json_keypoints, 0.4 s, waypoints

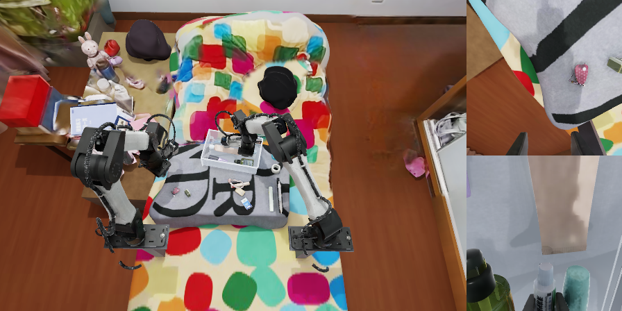R 405 -67 26, 1 4 -100, 98 -18 0, 14. L 259 277 134, -1 1 -100, -58 -82 0, 33. Camera -188 -24 1132, 47 1 -88, 1 -100 -1
{"right": {"points": [403.9, -71.8, 146.0, 387.7, -64.3, 26.1, 421.5, -70.5, 26.0]}, "left": {"points": [260.3, 276.4, 253.7, 243.7, 255.2, 133.8, 274.5, 298.9, 133.7]}}

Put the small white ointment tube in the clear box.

{"right": {"points": [402.4, -72.9, 144.9, 385.1, -64.7, 25.2, 418.3, -70.8, 24.7]}, "left": {"points": [260.5, 276.4, 253.7, 244.1, 255.6, 133.8, 274.1, 298.4, 133.7]}}
